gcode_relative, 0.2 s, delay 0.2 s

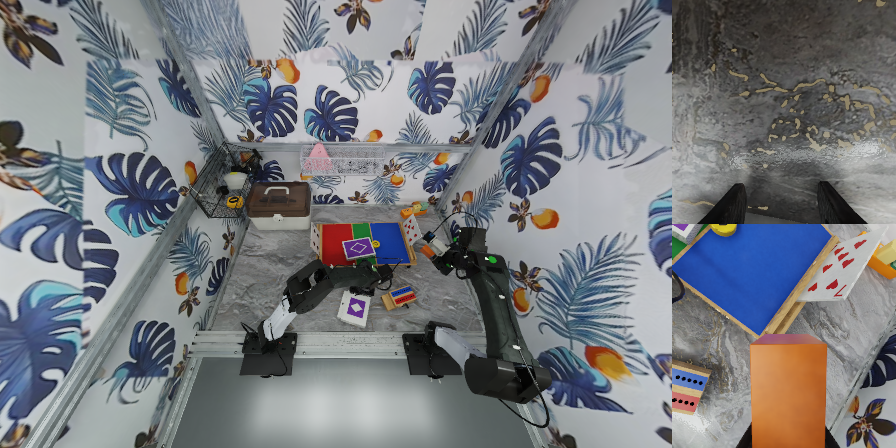R 256 -319 239, 56 7 -83, 58 -74 33, 29. L 214 -48 17, 22 7 -97, -14 -98 -11, 46. Camera -122 62 899, 63 0 -78, 0 -100 1

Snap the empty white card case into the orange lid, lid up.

T1 G91 G1 X0.0 Y0.0 Z0.0 A0.0 B0.0 C0.0 S0.0
T2 G91 G1 X-0.5 Y0.7 Z0.2 A0.0 B0.0 C0.0 S45.7
